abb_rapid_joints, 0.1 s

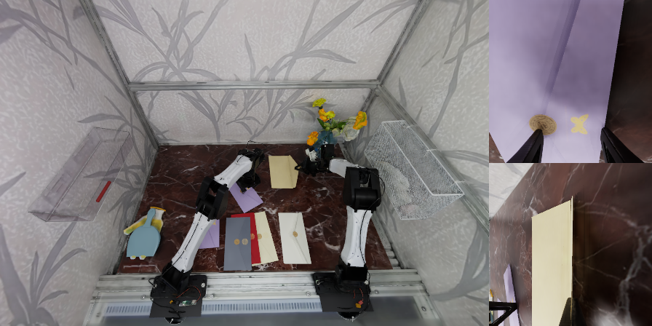R joints -4 133 93 -20 -42 19, 535 -231 31, 43 64 -63, -2 -70 -72, 1. L joints -33 149 136 -78 -1 -63, 418 36 16, 0 1 -100, 50 -86 -1, 56. Camera -120 60 886, 63 -1 -78, -2 -100 0
T_ROB_R: MoveAbsJ [-3.8,132.6,92.9,-20.0,-41.9,19.2], vmax, fine, tool0;
T_ROB_R: g_MoveTo 1.5;
T_ROB_L: MoveAbsJ [-32.7,148.8,136.3,-77.6,-0.7,-63.4], vmax, fine, tool0;
T_ROB_L: g_MoveTo 55.9;

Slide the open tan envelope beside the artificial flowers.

T_ROB_R: MoveAbsJ [-3.6,133.1,92.8,-19.6,-43.2,19.9], vmax, fine, tool0;
T_ROB_R: g_MoveTo 0.0;
T_ROB_L: MoveAbsJ [-33.1,150.7,134.3,-77.6,-0.3,-64.2], vmax, fine, tool0;
T_ROB_L: g_MoveTo 43.6;
